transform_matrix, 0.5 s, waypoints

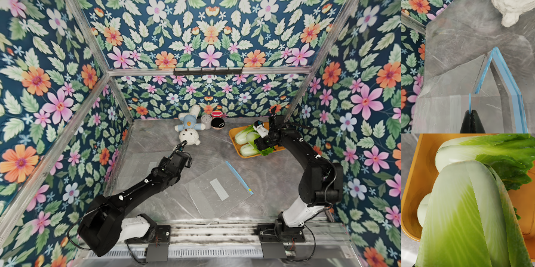R 416 -277 151, 47 11 -87, 43 -89 12, 68. L 311 233 146, 74 33 -58, -11 -80 -59, 2. Camera -124 52 890, 64 1 -77, 0 -100 -1
right matrix: 0.768 0.433 0.472 0.416 0.435 -0.893 0.113 -0.277 0.471 0.118 -0.874 0.151; gripper: 0.068
left matrix: 0.660 -0.109 0.743 0.311 -0.505 -0.797 0.332 0.233 0.556 -0.594 -0.581 0.146; gripper: 0.002

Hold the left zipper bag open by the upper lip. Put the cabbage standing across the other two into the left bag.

right matrix: 0.733 0.556 0.393 0.377 0.477 -0.831 0.286 -0.210 0.486 -0.022 -0.874 0.181; gripper: 0.063
left matrix: 0.628 -0.204 0.751 0.285 -0.547 -0.803 0.239 0.233 0.554 -0.561 -0.615 0.149; gripper: 0.000
